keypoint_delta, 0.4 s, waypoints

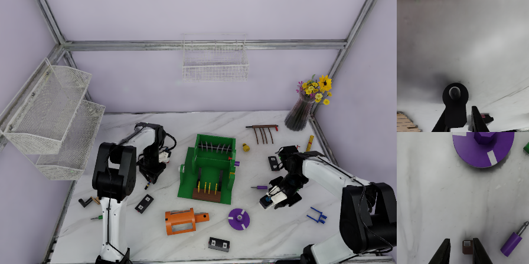R 284 820 340, -25 96 -15, -52 0 86, 25. L -190 856 454, -10 96 -27, 86 -5 -51, 25. Camera 878, 0 77 64, 100 0 0

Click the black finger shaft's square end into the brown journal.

R500500499503500498498500506 L498497501508504509500503513
